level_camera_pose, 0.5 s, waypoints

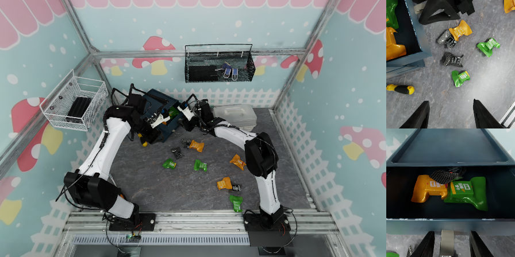R -64 676 603, -75 46 48, 54 1 84, 44. L -162 610 451, 37 89 28, 62 -1 -79, 55. Camera 859, 0 78 63, 100 0 0
R484669401425546548554501584044 L459652363537589528562499421055

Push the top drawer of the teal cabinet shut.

R471668408426547548554501584044 L460652363537589528562499421056
